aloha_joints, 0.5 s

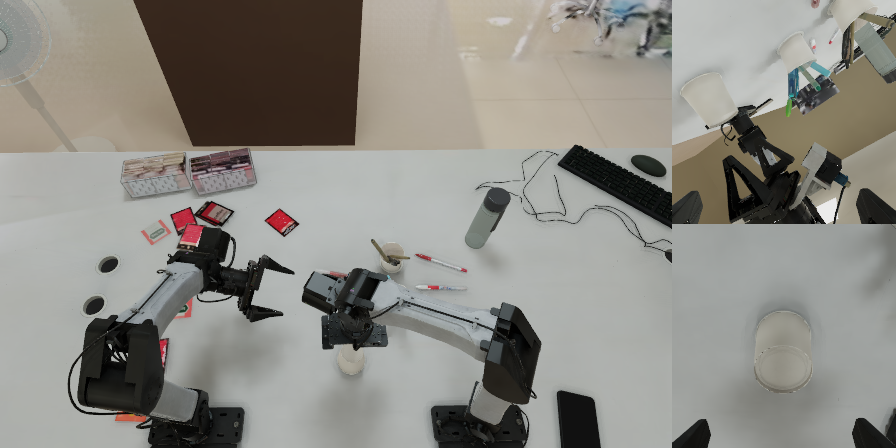R joints 62 99 84 -75 0 60, 146 -33 133, 0 0 -100, 3 -100 0, 85. L joints -8 86 54 -46 66 -65, 247 121 164, -4 -91 -40, 78 -28 56, 94. Camera -128 7 976, 57 -1 -82, -1 -100 0
[-0.132, 1.498, 0.936, -0.805, 1.154, -1.143, 0.99, 1.086, 1.724, 1.459, -1.305, -0.001, 1.047, 0.90]

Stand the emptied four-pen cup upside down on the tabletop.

done
